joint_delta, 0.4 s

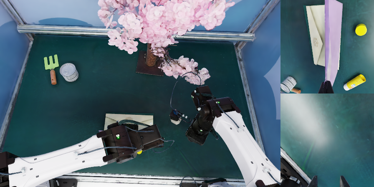R joints 14 83 62 -76 -5 -46, 202 -243 111, -12 6 -99, 84 -52 -13, 31. L joints -69 99 90 -72 -21 24, 183 2 167, 39 0 -92, -92 3 -39, 1. Camera 41 -32 843, 42 0 -91, 4 -100 2

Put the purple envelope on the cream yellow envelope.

R500500500500500500499 L576540494575507566499
